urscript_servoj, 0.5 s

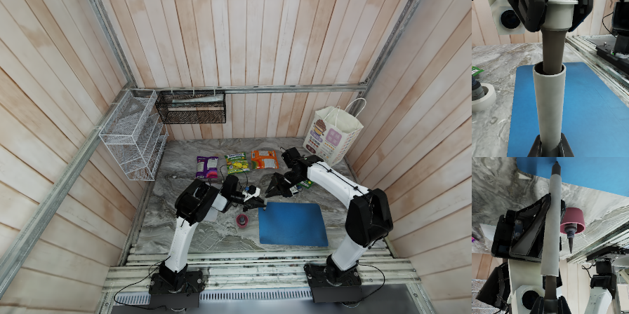R joints 21 99 78 -58 -40 105, 290 -79 166, -10 66 -74, -98 -17 -3, 13. L joints -32 131 60 50 72 20, 292 -68 70, -26 -96 -11, -96 26 1, 13. Camera -117 61 905, 64 -1 -76, -3 -100 -2
servoj([0.3654, 1.7219, 1.3701, -1.0052, -0.6965, 1.8276]) # right
rq_move(220) # right
servoj([-0.5612, 2.2853, 1.0419, 0.8705, 1.2509, 0.3472]) # left
rq_move(221) # left

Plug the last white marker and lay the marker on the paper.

servoj([0.3629, 1.7239, 1.3247, -0.9514, -0.6958, 1.8246]) # right
rq_move(255) # right
servoj([-0.5612, 2.2854, 1.0417, 0.8706, 1.2525, 0.3488]) # left
rq_move(255) # left
